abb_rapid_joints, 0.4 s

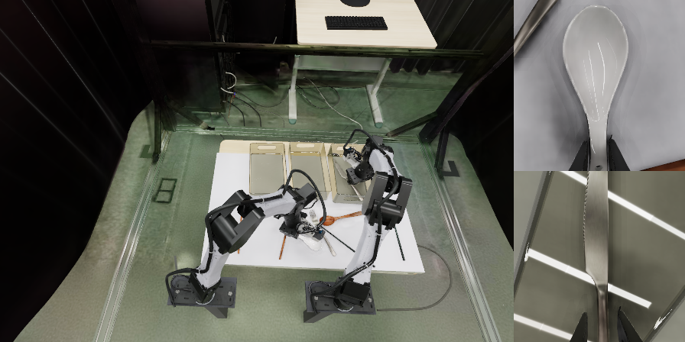R joints -15 130 103 -56 -6 -38, 457 -330 28, 17 8 -98, 40 -92 -1, 24. L joints -49 116 77 -47 17 70, 218 -87 16, -16 -24 -96, -87 49 2, 16. Camera -154 48 981, 56 2 -83, 4 -100 0
T_ROB_R: MoveAbsJ [-15.0,129.8,103.0,-55.6,-6.3,-37.6], vmax, fine, tool0;
T_ROB_R: g_MoveTo 24.3;
T_ROB_L: MoveAbsJ [-48.7,116.0,76.8,-46.8,17.0,69.9], vmax, fine, tool0;
T_ROB_L: g_MoveTo 16.0;

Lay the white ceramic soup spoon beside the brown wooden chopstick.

T_ROB_R: MoveAbsJ [-15.4,123.7,105.3,-60.1,-6.0,-36.2], vmax, fine, tool0;
T_ROB_R: g_MoveTo 24.8;
T_ROB_L: MoveAbsJ [-48.7,113.0,83.5,-56.7,16.6,69.9], vmax, fine, tool0;
T_ROB_L: g_MoveTo 0.0;
